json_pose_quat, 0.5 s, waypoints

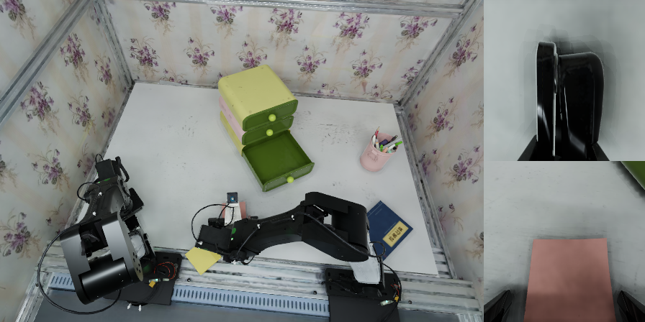R 158 72 13, 71 11 -70, 15 -99 0, 96. L 150 404 19, 18 20 -96, 71 -71 -2, 40. Camera -196 28 875, 56 3 -83, 9 -100 2
{"right": {"position": [0.158, 0.072, 0.013], "rotation": [0.028, -0.919, -0.071, -0.386], "gripper": 0.096}, "left": {"position": [0.150, 0.404, 0.019], "rotation": [0.061, -0.916, -0.377, -0.123], "gripper": 0.040}}

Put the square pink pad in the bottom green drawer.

{"right": {"position": [0.157, 0.069, 0.009], "rotation": [0.020, -0.923, -0.075, -0.376]}, "left": {"position": [0.152, 0.403, 0.094], "rotation": [0.054, -0.916, -0.378, -0.122], "gripper": 0.000}}
